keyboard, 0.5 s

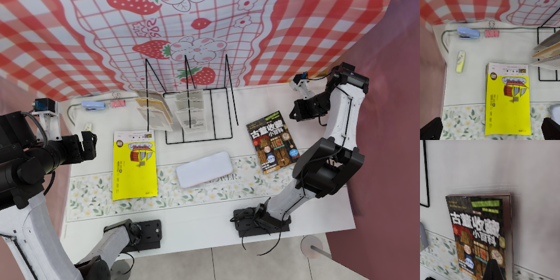R 287 789 265, -36 93 1, 90 35 25, 0. L -343 598 134, -5 87 48, 100 1 10, 95. Camera 910, 0 98 22, 100 0 0

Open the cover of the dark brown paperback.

R> d23 f62 w12 k6 q2 j5
